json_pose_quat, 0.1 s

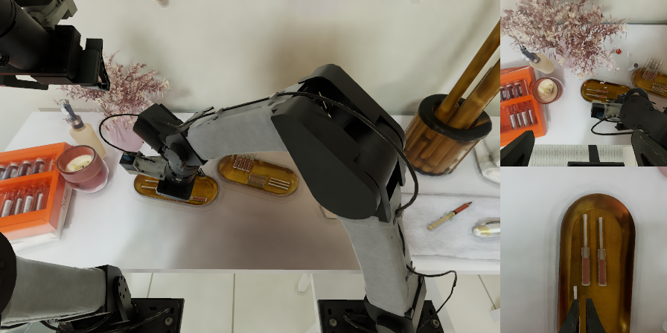R 273 178 44, 24 36 -90, 97 -15 20, 8. L 271 273 320, 47 1 -88, 0 -100 -1, 92. Camera -89 7 573, 62 0 -78, 1 -100 1
{"right": {"position": [0.273, 0.178, 0.044], "rotation": [0.056, -0.728, -0.649, -0.215], "gripper": 0.008}, "left": {"position": [0.271, 0.273, 0.320], "rotation": [0.003, -0.970, 0.000, -0.242], "gripper": 0.092}}

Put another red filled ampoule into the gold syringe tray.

{"right": {"position": [0.289, 0.139, 0.075], "rotation": [0.018, -0.824, -0.513, -0.239]}}
